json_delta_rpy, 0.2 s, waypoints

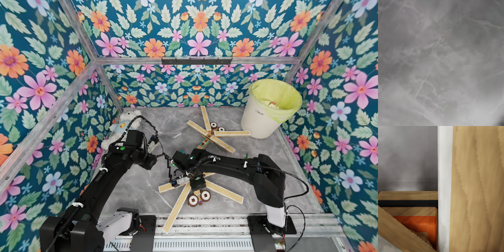R 182 29 59, 0 -3 -100, 94 33 -1, 73. L 265 251 135, 35 -19 -92, -49 -87 0, 51. Camera -46 62 799, 62 0 -78, 0 -100 0

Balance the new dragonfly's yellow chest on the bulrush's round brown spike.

{"right": {"position": {"x": 0.1, "y": -1.1, "z": -5.6}, "rotation": {"roll": 0.2, "pitch": -0.1, "yaw": -0.5}, "grip": 0.79}, "left": {"position": {"x": -0.3, "y": -0.2, "z": 0.3}, "rotation": {"roll": 0.5, "pitch": 0.2, "yaw": -0.4}, "grip": 0.57}}
